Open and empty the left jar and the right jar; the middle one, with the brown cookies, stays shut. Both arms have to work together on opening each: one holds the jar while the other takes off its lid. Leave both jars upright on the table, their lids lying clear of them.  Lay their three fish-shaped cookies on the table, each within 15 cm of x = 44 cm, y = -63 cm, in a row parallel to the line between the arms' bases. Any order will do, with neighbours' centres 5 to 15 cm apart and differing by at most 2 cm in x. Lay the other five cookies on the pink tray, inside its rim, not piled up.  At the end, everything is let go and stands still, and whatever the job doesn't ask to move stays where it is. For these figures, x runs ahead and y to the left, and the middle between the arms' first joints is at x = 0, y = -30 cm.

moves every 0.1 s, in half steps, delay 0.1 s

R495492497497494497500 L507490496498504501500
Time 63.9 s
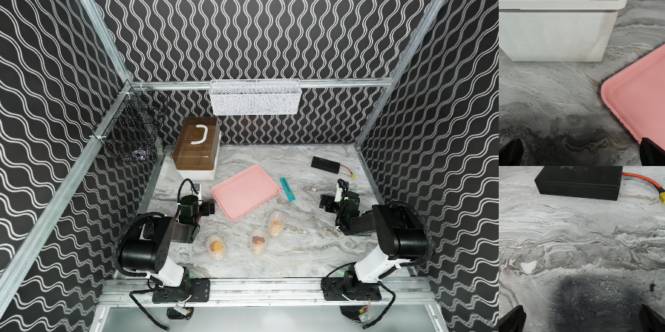C551 R597715373506556582599509487094 L445709370500550586600501500094

R488484492493490495500 L513480491498506501500
R471464483488474489500 L531450481497516503500
R457442479485460486500 L547422472495524504500
R437426470480444480500 L569400461491534508500
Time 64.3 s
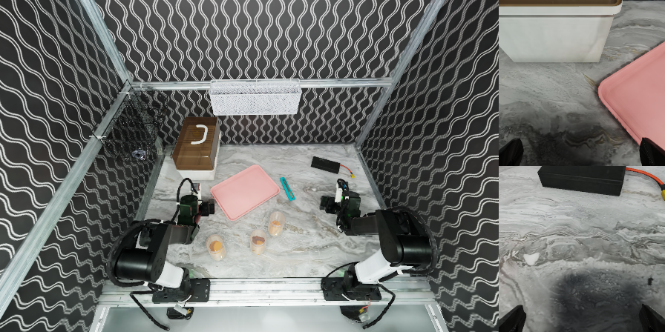C551 R596713371503560580599506492094 L447705368502550586600501497094

R422428459472432477500 L581392456487542509500
R413444443466424476500 L586408443478546511500
R414458432462420478500 L587428432471548515500
R414472423462416480500 L593460421466552516500
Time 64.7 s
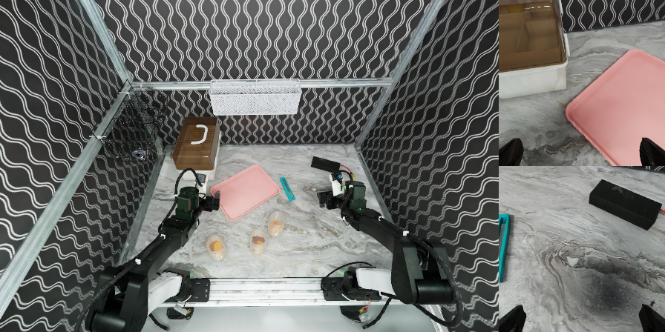C551 R587698369487564575598495521094 L459682365518548586598503478094

R413472419463414482500 L601478415468556518500
R410468419470410487500 L608500408469560519500
R408464419475410490500 L615510407472564519500
R408468419480410496500 L617510409475566517500
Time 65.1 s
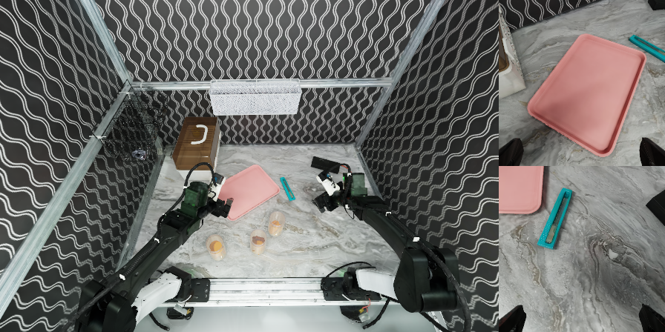C551 R577692362470575558584492554094 L474677356534558574589505455094

R409476417482408500500 L616508414479568516500
R410484419483408505500 L618504416481568514500
R412484420485408510500 L620498416482568513500
R409484420489410515500 L611494424485562510495
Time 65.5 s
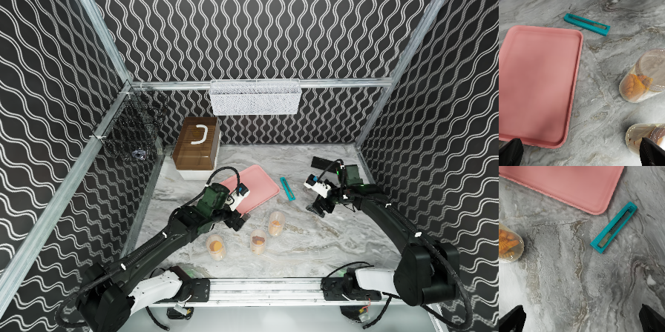C551 R563687353450580533549495587094 L496679341552571548564504423094

R409484420492410521500 L600492429487558509495
R409488420494412527500 L570494447490544506500
R412488423494416529500 L551492458493534504500
R421490431495426531500 L527490473496520501500
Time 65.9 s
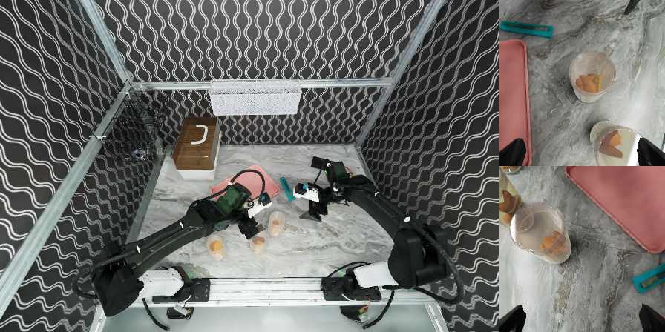C551 R552687345438578509514500599094 L511680333559576529543501410090

R430486439495436531500 L514488482497512500500
R451484453495454525500 L509486489499508498500
R467482462496468520500 L509486492499506498500
R481480472495482515500 L509486495499506498500
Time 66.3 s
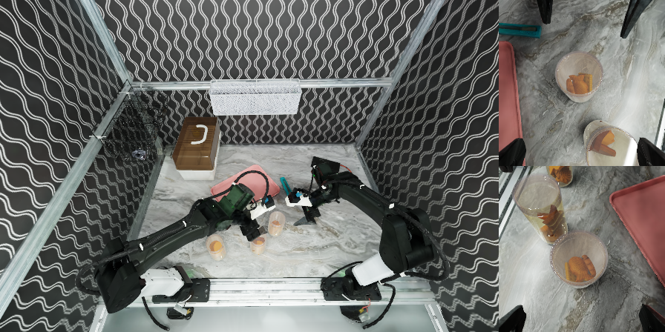C551 R542689339431571487481499598094 L513681330559577524538500407090

R487480479494490511500 L509486495500506497500
R490482482492494509500 L508488493500506497500
R490484482491494508500 L503494495
R491484484491496508500 L502496496
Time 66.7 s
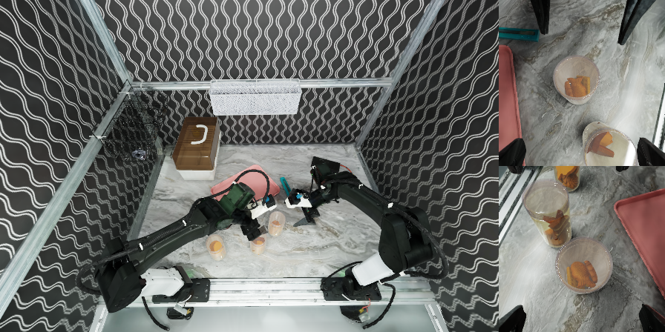C551 R541688338429569484475497597094 L514679330560577523536499407090

R492488485491496505500
R495494488493498504500
R498498491
hold
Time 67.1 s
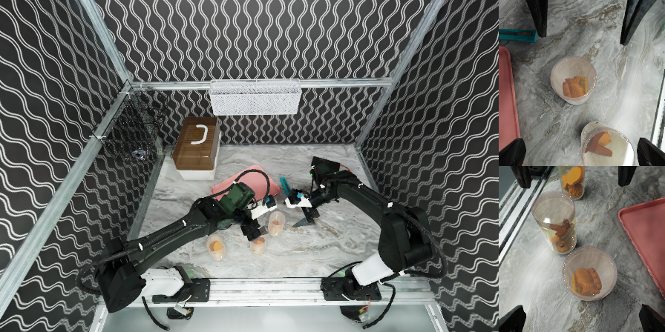C551 R540686336427566481473499596094 L514679329561577521535499406090

hold
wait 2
R498506504
R494510505498500501500
R485522510498498507500
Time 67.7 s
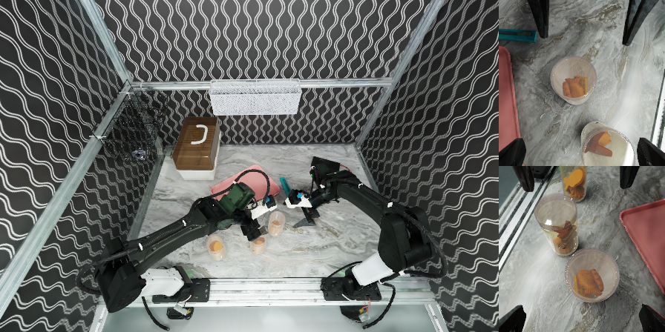C551 R540686335427565480473500596094 L514679329561577521535499406090

R476530515496498511500
R468542515497498521500
R465550509497500527500
R463558500493500535495 L505504503
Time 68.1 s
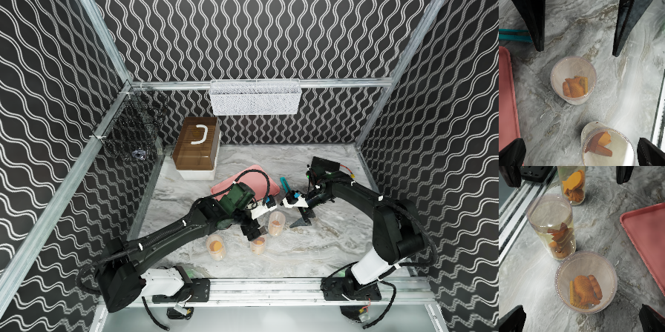C551 R537691337424561476472502596094 L514679329561577521535499406090

R460558500494502542495 L511508506
R460554503494502545494 L526520514
R461548505496500546500 L541534523
R463534509500500543500 L552544529500500500495
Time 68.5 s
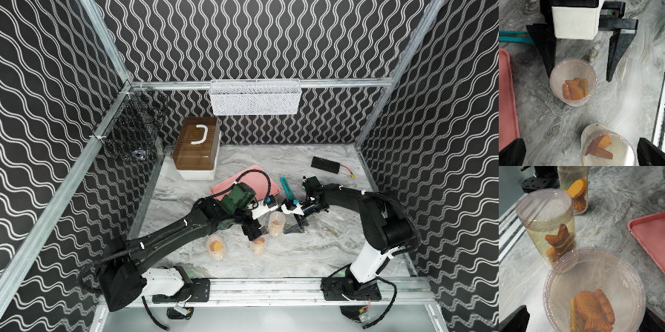C551 R532702334415545473472505596088 L516680330561577521534499406090

R468524509502500538500 L557542535502498499495
R477512507502500530500 L558534539505496496495
R483506507503500524500 L558530539506496495500
R490502504502500514500 L550526536505496496500
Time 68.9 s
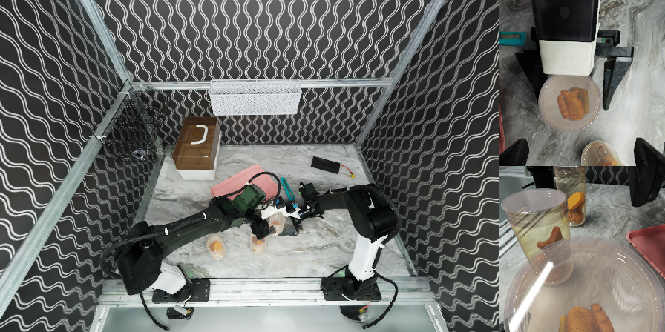C551 R528707335409530472471502596087 L523688333560578518532498405084

R494502500501500510500 L543524531505494496500
R497502497500500506495 L535520528503494497500
R499506496498502501495 L528518523503494497500
R500508494497502500485 L521518521504494499500
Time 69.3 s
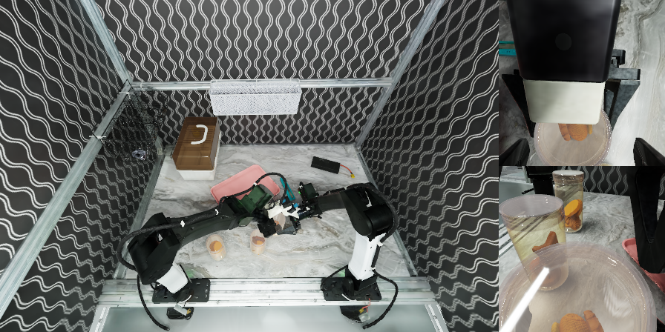C551 R526707336407526472471499596084 L529692336561577519532498405084

R500508494497502500487 L516516518503494500500
R502504499498500501480 L513514515
R500502500500500500487 L509512513
R500500500500500500487 L506510513
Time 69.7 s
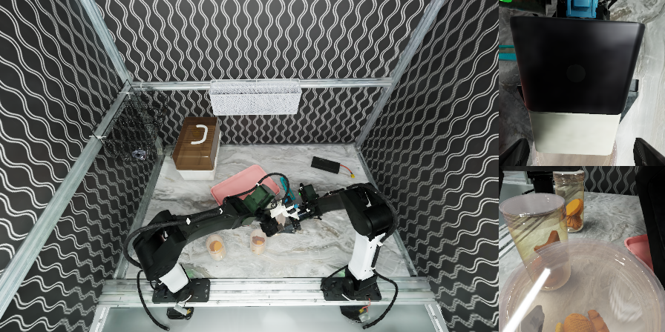C551 R526708335407525472471501596064 L531693337561577520532499405084

R501502502502500499488 L504508510
R501502502502500499488 L504510510
L504510510
L504510510
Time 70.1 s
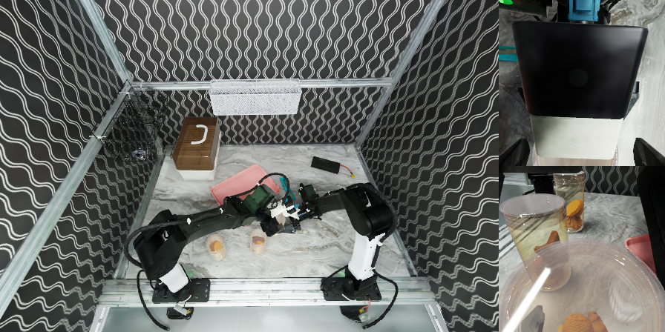C551 R526708335407525472471500596063 L531693338561576520532499405084

L502508509501496502483
L501504504500498500483
L501500502500498500490
hold
